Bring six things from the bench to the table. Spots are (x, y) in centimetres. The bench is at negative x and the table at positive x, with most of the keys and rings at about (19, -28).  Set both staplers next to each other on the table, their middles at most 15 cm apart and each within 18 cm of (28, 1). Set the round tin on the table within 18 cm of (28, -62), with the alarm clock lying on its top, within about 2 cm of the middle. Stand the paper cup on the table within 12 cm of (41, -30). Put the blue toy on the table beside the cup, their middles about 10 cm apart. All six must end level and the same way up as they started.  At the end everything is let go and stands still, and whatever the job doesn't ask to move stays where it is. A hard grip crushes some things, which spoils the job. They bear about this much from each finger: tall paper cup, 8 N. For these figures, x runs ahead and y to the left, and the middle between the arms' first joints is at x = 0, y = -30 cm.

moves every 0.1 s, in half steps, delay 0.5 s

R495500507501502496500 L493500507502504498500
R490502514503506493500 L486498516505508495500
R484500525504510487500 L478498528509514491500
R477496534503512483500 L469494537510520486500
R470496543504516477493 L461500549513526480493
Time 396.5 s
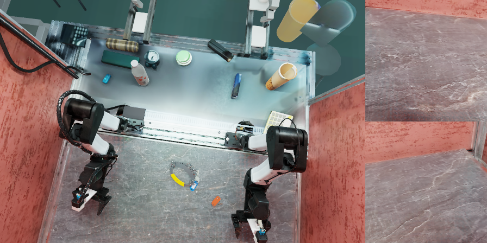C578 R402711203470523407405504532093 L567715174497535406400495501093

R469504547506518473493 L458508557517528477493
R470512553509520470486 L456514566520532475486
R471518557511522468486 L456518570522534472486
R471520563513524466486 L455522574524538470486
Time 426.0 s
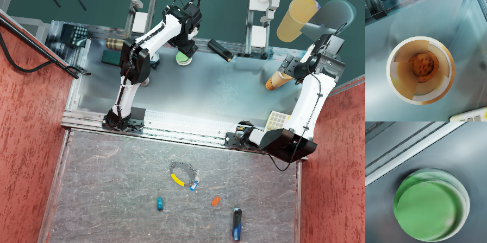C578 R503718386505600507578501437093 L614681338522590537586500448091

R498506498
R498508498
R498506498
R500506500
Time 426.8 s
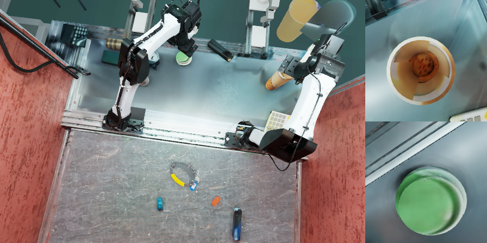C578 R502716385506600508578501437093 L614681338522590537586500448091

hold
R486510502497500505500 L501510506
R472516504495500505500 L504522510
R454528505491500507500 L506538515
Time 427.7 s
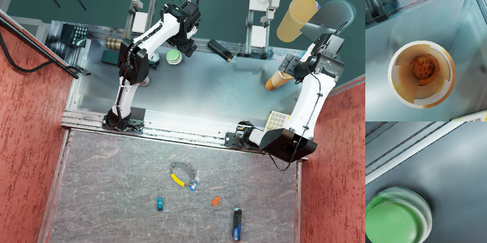C578 R499717386504600506579501439093 L614681339523590538586500448091

R503568504500506500500 L516562524
R507568507 L516556522
R505562507 L513546516
R505556507 L510538511
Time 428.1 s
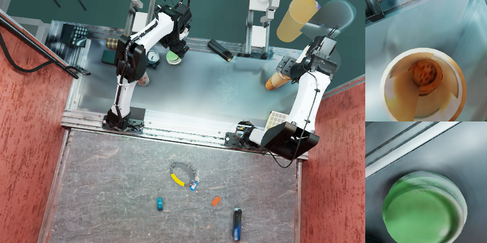C578 R490724386499600499580501440093 L616691342522591536586500449091

R505546503 L507528503
R502538502 L504522497
R500532500 L501518494
R500530498 L501518492
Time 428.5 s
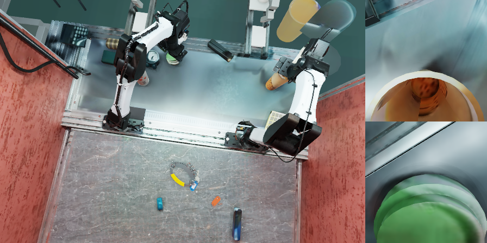C578 R490731386499600500579501439093 L617699346522590537586500449091

R497530496496504503493 L498520490494500503493
R497526494496504503493 L498518490494500503493
R497516496498502502486 L499510492496500501487
R502504500500502500486 L499504496498500500491
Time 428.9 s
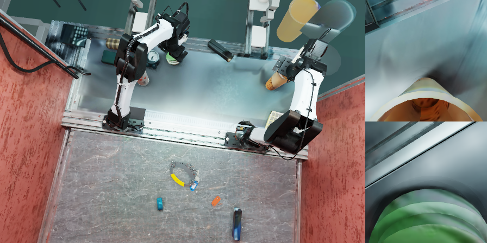C578 R490733387500600502579501439093 L618700348523589539586500449091

R502500502500500500486 L500500498500500500495
R502500502500500500493
R502500502500500500493
R502500502500500500493
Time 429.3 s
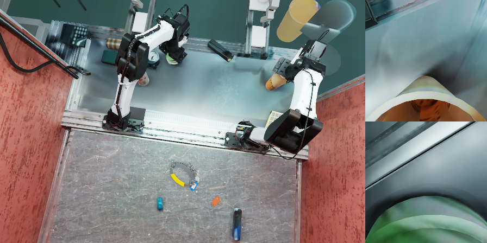C578 R490736386499600500578501438084 L618702347522590537586500449081

R502486502 L499486496
R502472502 L499472494
R502446500 L496446490
R500422498 L496422488
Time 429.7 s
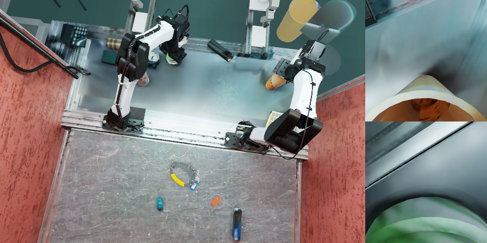C578 R490736386499600500578501438084 L618702347522590537586500449078

R497434496 L497428492
R494452491 L496452490
R492470487 L494478487
R494472489 L496484490
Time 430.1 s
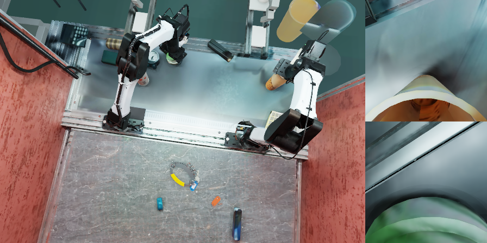C578 R490735387499600500578501438084 L618701347521591536586500449078

R497472492 L499482494
R497472494 L500480498
R500474498 L500480500
R502474500 L502482502
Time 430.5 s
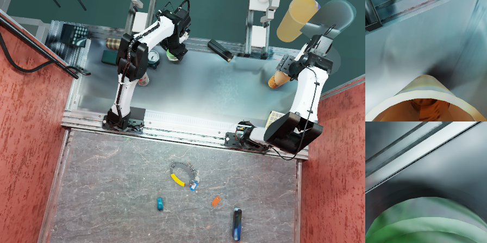C578 R491730388499600499578501438084 L617695346521591536586500449078

R503474504506500497490 L502488500
R503478504506500497490
R503486504
R502496502
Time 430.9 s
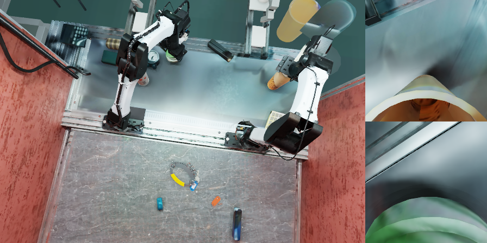C578 R490730386497600497578500438084 L617694346521591536586500449078

R502504502
R500506500
R500506500
R500508500
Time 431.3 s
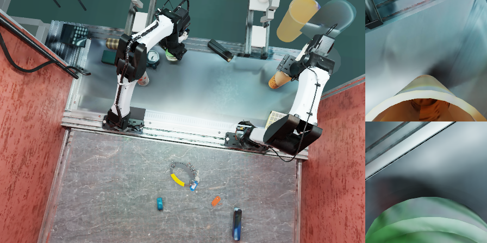C578 R490726387499600500578501438084 L617692345522591537586500449078

R500506500
R500506500
R500506500
R500506500
R500506500
R499502492498502500490 L501490492500504500500
R498498486498504500490 L501482480500506500500
R494492475498508500490 L502472461500512500500
R492488465500512500490 L501468445500516500500
R493480455500516500490 L503468429498522500500
R497470456504518497490 L503474418496526503500
R497468454505520495490 L502482411496530503500
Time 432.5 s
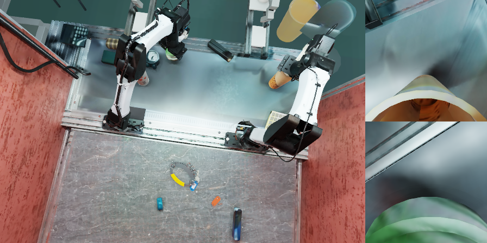C578 R490726387499600500578501438084 L618692345522590537586500449078

R492474449504522497490 L501490407494532503500
R491478445504524497490 L499498405495534505500
R491480445504526497490 L499510401491534507500
R491482441504526497490 L496520399489536510500
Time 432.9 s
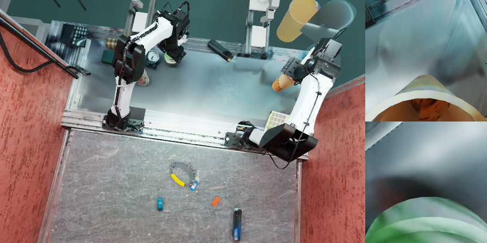C578 R489725381498600498575500433084 L619685336526589536581500441078

R491482441504526497490 L495522402489536510500
R488484439504528497490 L493522402491538507500
R488486437504528497490 L493520404491540507500
R486488435502528498490 L493522404491542507500
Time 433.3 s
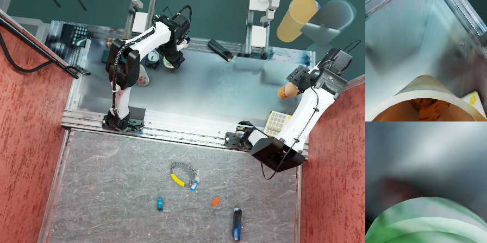C578 R487721372498600498567500426084 L620680323534588534570501428078

R486488435502528498490 L493522404493542509500
R485490433502528498490 L491524404493544509500
R483490432502530498490 L487524407494544511500
R483492432502530498490 L484524411494544511500
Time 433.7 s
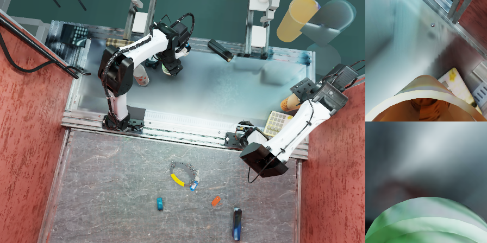C578 R486719361498600499557500418084 L621679308539588526554501416078

R483492432502530498490 L482522412496546511500
R483494432502530500490 L480524414496546513500
R481496430500530500490 L476522415498546512500
R479498430500530500490 L473522421498544512500
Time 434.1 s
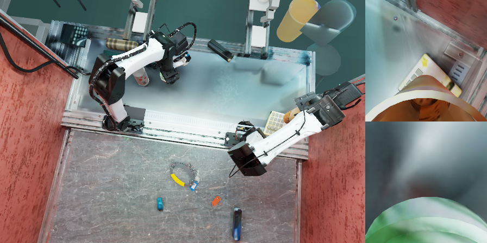C578 R483716350498600499545500411084 L621678292545588516531501405078

R475500429498530502490 L472522425500542510500
R472500427498530502490 L469522432500538510500
R470500426499532504490 L470520436502538510500
R468500426499530504490 L468520440502538510500
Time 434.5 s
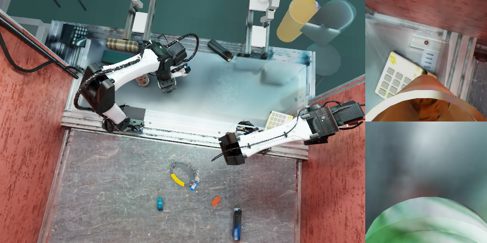C578 R482714339500600501530501405084 L620678277548588501501501400078

R466500426499530504490 L469520442504538510500
R464502429499530504490 L465518445505538507500
R465504431497530507490 L461518445505538507500
R465504433497530507490 L460516450505538505500
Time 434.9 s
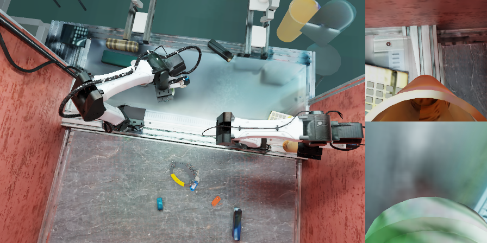C578 R480713328501600501515501401084 L615678263546588486472500404078

R463506433497530507490 L458516452507536505500
R461506433499532506490 L456516454507536505500
R459506434499532506490 L454516455507538503500
R461508435499530508490 L452514455507536503500
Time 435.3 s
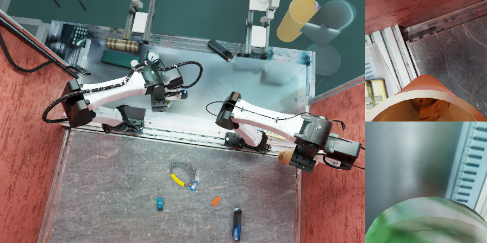C578 R477711317503600501498502400084 L609678251539588474446499416078

R460508439499528508490 L452514453509538503500
R460510441499526508490 L449514449508538501500
R459510444501526508490 L449512447506536499500
R457510446501526508490 L445506446504536497500
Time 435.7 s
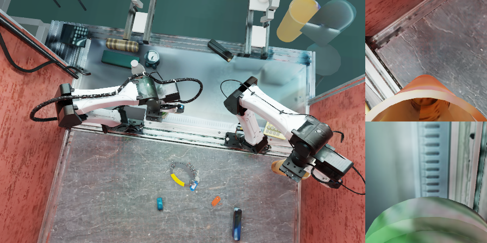C578 R473710305503600501479502402084 L601678242530589464425498434078

R457512448501526508490 L445504446502534498500
R458512452501526508490 L443502444499532496500
R458514452503526506490 L443502444499532496500
R458516454503526506490 L439502445497532496500
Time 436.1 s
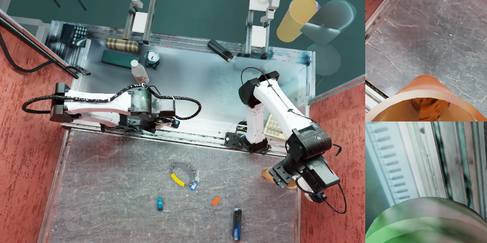C578 R470709294503600500460501408084 L590679235517590460409498458078

R457518456503526506490 L437500445497530496500
R457520458503524506490 L433500446497528496500
R457520458505524505490 L433500446498528498500
R459522460505524503490 L433500446498526498500
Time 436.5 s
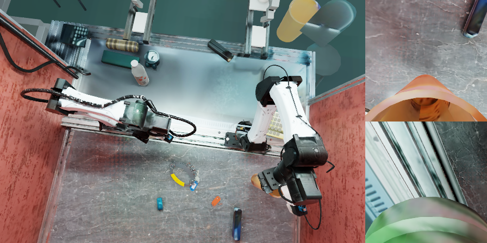C578 R465709284503600499443501418084 L578680228507591458402499481078

R461522460505524503490 L431502448498526498500
R464524461504524501490 L425502449496528499500
R465526459502524502490 L423502451496528499500
R465528459504524501490 L422500452496528499500
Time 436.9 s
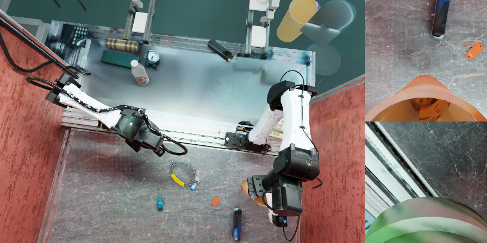C578 R458711274501600499427500432084 L565679220498591458400499504078

R467528457504524501490 L420500452496530499500
R465528457504524501490 L418504452498530500500
R465528457502522500490 L418508454498530500500
R465528457502522500490 L418508456498528500500
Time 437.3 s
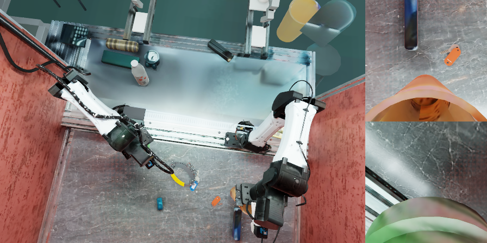C578 R452712268501600499417500445084 L554680214492591459401499517078

R463528455502522500490 L416508457498528500500
R463530455502522500490 L414508457498528500500
R462528453502522498490 L414510457498528500500
R464528453500520498490 L415514459498528500500
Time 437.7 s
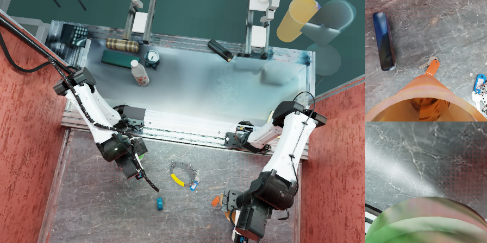C578 R445714260500600500408500460084 L542679208486591460405500532078

R464526451498520498490 L417516460500528498500
R466524449498520498490 L417520460500526498500
R463522445495520497490 L415522461500526500500
R463524445495520497490 L417530464500526500500
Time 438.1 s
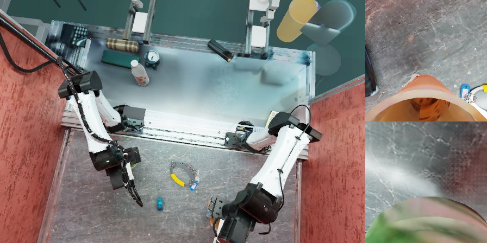C578 R438717253499600501403499475084 L528680202481591462411499545078

R464526449496518499490 L417532464500524500500
R468528452496516499490 L420538466498524500500
R468530452496514499490 L420542466498522500500
R469532456496514499490 L428550469500520500500
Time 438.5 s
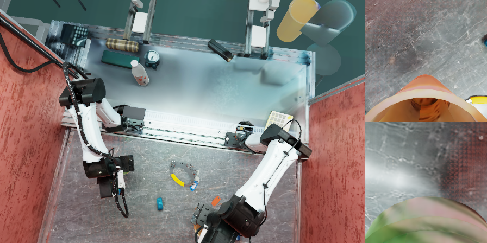C578 R431721247499600502401500489084 L515681196476591465417500556078

R471534460496512499490 L433554470500518500500
R483524470496508499490 L454542479500514500500
R488526474496506499490 L463544484498512500500
R490528475496504499490 L469542483498510500500
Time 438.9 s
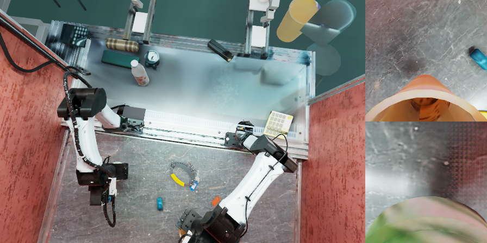C578 R425725241500600502400500500084 L503686191472591468424499565078

R491528479 L471540484498508500500
R494532487 L480552489500506498500
R499532492 L489552494
R502536498 L493552497
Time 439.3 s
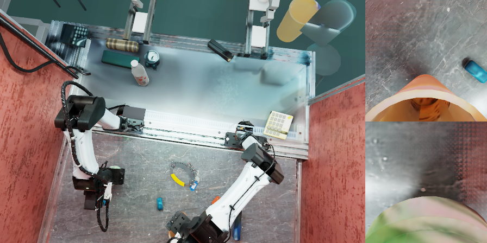C578 R421729237500600501400499506084 L496692188471591470428500569078

R503534506 L497544496
R503534508 L497538496
R503534508 L498538498
R503534508 L500540500
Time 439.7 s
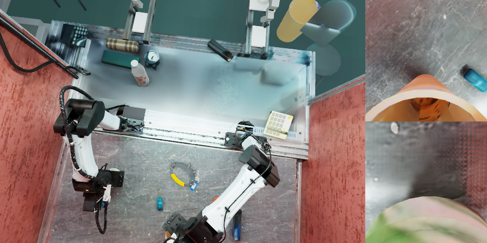C578 R420732234499600499400499508084 L493695187469590469429500571078

R504534510 L500540500
R504532510 L500536498
R504528510 L500532500
R504524512 L500530500
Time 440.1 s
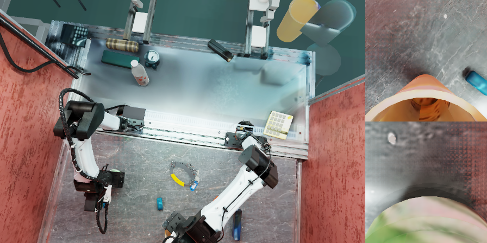C578 R420734233499600498400499508084 L492698186469590469430500571078

R504520512 L500526502
R504518512506502497490 L500526502
R504518514506502497490 L502526502
R504518514506502497490 L503526504
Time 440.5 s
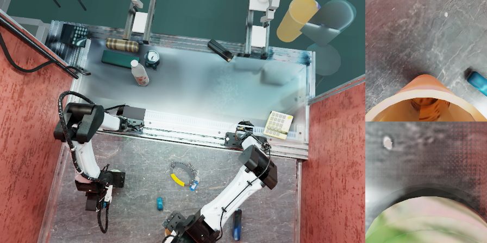C578 R419737233499600498400499508084 L492701186469590469430500571078

R504516514 L502522502
R504514512 L500516500
R504514514 L500510498
R502514514 L500510500
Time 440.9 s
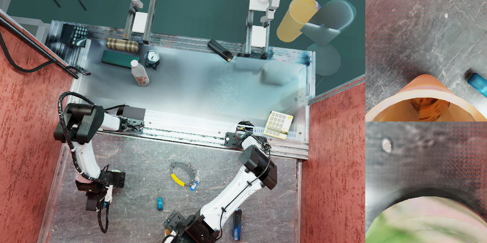C578 R420737233499600498400499508084 L492701186469590469430500571078

R502514514 L500508502
R504514514 L502508502
R504514512 L502510502
R504514512 L503508504
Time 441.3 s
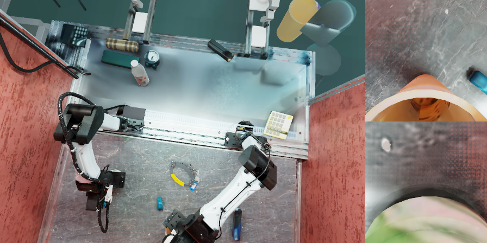C578 R419737233499600498400500508084 L492703186469590469430501572078

R502514512 L503508504
R502514512 L505508503
R504514512 L505508503
R504514512 L505508503
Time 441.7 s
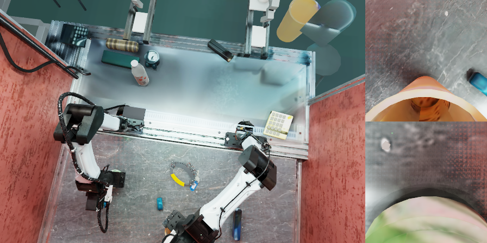C578 R419737233500600498400500508084 L492703186469590469431501572078

R504514514506500499514 L505508503504500497515
R504514512506500499510 L503508504504500497515
R502512512506500499508 L505502503502500500509
R502508510 L500484498
R501508508 L497474496495500505500
R501508508 L497472494495500505500
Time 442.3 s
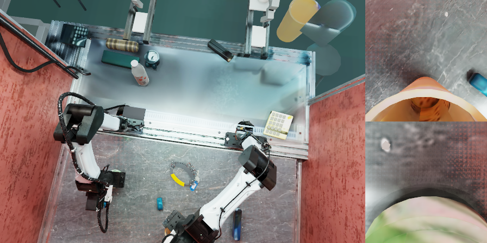C578 R420738233500600498400500508085 L492703186469590470431500572083

R502496510 L502462498495498505500
R501482508 L507450503495500505500
R501460508 L511430508495500505500
R501438508 L516412514493500505500
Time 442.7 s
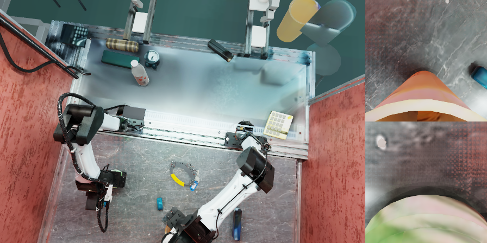C578 R419738233500600499400500509092 L493707187472592473431500572092

R507422503498496500500 L519402517493500505500
R511416502494492503500 L524402523495500505500
R519422515496488503500 L537416527500494502500
R524432525498484502500 L547432531504488501500
R527440530501480504500 L560450535511480502500
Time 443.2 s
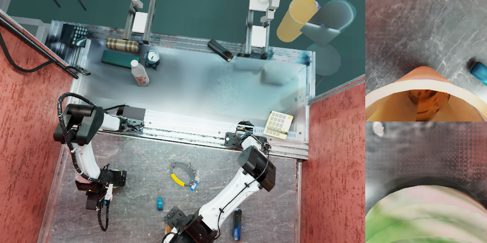C578 R420737236501600503400501509093 L494703188471592473431500572092

R529444532499476504500 L570458535513472504500
R532450535499474504500 L583472538517464503493
R533456539499472504500 L587486541521460503493
R531464546499472506500 L588498543523456504486
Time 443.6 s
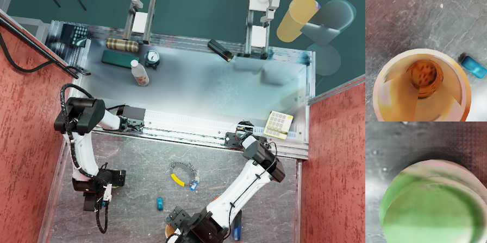C578 R422728237501600502400501505093 L498690192470591471430500572092

R532472552501470506500 L585502541523454504486
R531476554501470506500 L585506541523452504486
R528476550501470506500 L583506540521450505486
R528478550501468506500 L583510542521448505488
